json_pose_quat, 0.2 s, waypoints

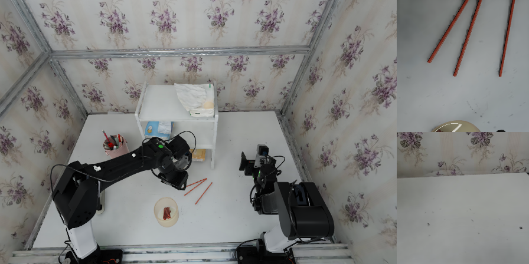R 367 -313 126, 98 -3 -19, -4 -100 -4, 93. L 244 4 103, -3 -25 -97, -52 -82 23, 41. Camera -128 -65 875, 64 -1 -77, -2 -100 0
{"right": {"position": [0.367, -0.313, 0.126], "rotation": [0.005, -0.771, 0.027, -0.637], "gripper": 0.093}, "left": {"position": [0.244, 0.004, 0.103], "rotation": [0.126, 0.954, -0.272, 0.018], "gripper": 0.041}}

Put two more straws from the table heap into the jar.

{"left": {"position": [0.280, -0.028, 0.060], "rotation": [0.115, 0.854, -0.466, 0.202], "gripper": 0.042}}
